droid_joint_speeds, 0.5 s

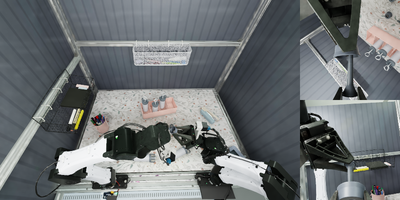R joints 44 57 17 75 -32 26, 142 -47 355, 14 87 48, 99 -10 -10, 31. L joints -81 76 98 -63 -36 95, 142 6 397, 67 -53 -52, -3 68 -73, 19. Camera -127 74 900, 64 -1 -77, -2 -100 0

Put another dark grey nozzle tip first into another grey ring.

[0.00, 0.00, 0.00, 0.00, 0.00, 0.00, 0.79, -0.03, 0.04, -0.07, 0.11, -0.02, -0.02, 0.93]
